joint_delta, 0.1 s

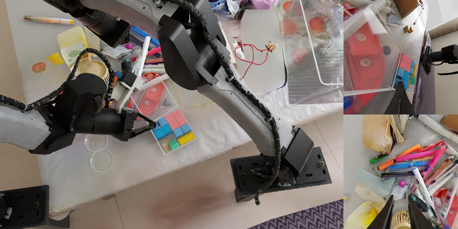R joints 48 148 142 -86 22 98, 369 9 69, 25 -28 -93, -76 -65 -1, 29. L joints -56 100 26 37 28 -39, 142 -36 33, 1 -84 -54, -51 -47 72, 0. Camera -107 -52 700, 37 -5 -93, -14 -99 0

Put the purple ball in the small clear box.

R504524538458518518499 L501505498479495500500
